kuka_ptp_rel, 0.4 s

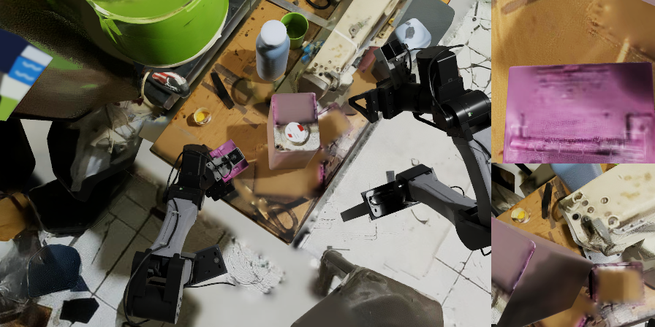R joints 4 58 78 -72 -24 6, 225 -221 308, 52 45 -72, 23 -89 -39, 92. L joints -29 75 28 -11 16 44, 232 134 42, 31 -49 -82, -94 -27 -20, 92. Camera -18 150 1301, 18 -7 -98, -33 -94 0

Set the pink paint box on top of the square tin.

L: PTP_REL {A1 1.55, A2 5.60, A3 2.48, A4 -0.89, A5 4.14, A6 -0.54}
